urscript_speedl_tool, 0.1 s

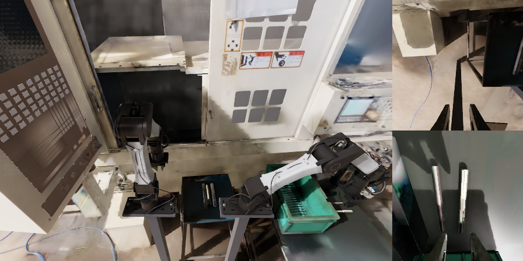R 686 810 482, 5 100 -2, 5 -2 -100, 29. L -192 763 645, -1 100 4, 100 0 5, 26. Camera 890, 0 62 78, 100 0 0

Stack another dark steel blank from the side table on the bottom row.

speedl(in_tool([0.002, 0.000, 0.030, 0.00, 0.00, 0.00]), a=5) # right
rq_move(171) # right
speedl(in_tool([0.000, 0.000, 0.000, 0.00, 0.00, 0.00]), a=5) # left
rq_move(183) # left
